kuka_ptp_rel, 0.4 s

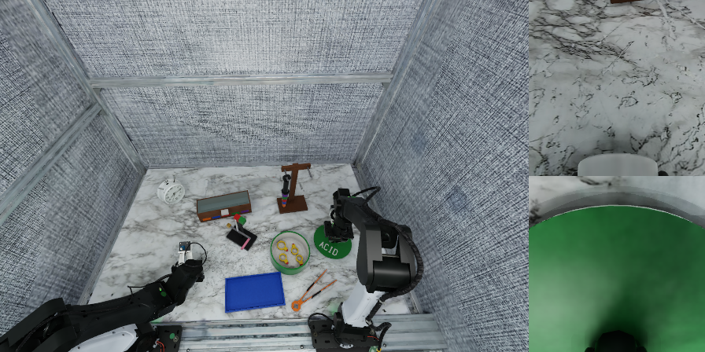R joints -7 103 64 -52 0 0, 299 -341 30, -1 0 -100, -12 -99 0, 23. L joints -45 69 10 8 -35 -35, 237 199 29, 78 2 -63, 3 -100 1, 42. Camera -61 -66 846, 66 -1 -76, -3 -100 -1

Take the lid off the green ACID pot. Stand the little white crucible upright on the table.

R: PTP_REL {A1 -0.03, A2 0.42, A3 -0.42, A4 0.15, A5 0.03, A6 -0.04}
R: GRIP(0.0)
L: PTP_REL {A1 0.02, A2 -0.13, A3 -0.17, A4 0.11, A5 -0.01, A6 -0.20}
L: GRIP(29.7)
